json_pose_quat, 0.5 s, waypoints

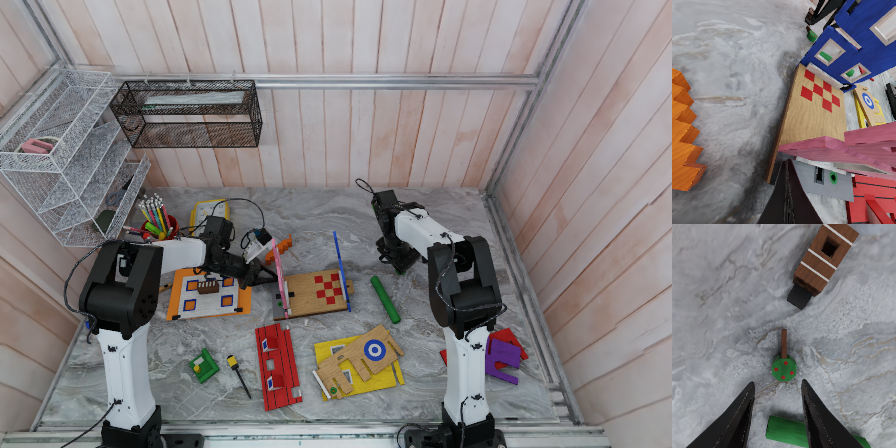R 428 -240 46, 19 -21 -96, -82 -57 -4, 45. L 390 96 34, 3 -81 -58, -82 -35 45, 1. Camera -124 -62 877, 64 -1 -77, -1 -100 0
{"right": {"position": [0.428, -0.240, 0.046], "rotation": [0.047, 0.876, -0.460, 0.134], "gripper": 0.045}, "left": {"position": [0.390, 0.096, 0.034], "rotation": [0.399, 0.790, -0.407, 0.227], "gripper": 0.001}}

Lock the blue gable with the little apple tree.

{"right": {"position": [0.424, -0.245, 0.015], "rotation": [0.060, 0.882, -0.454, 0.110], "gripper": 0.044}, "left": {"position": [0.387, 0.100, 0.029], "rotation": [0.393, 0.799, -0.401, 0.214], "gripper": 0.002}}
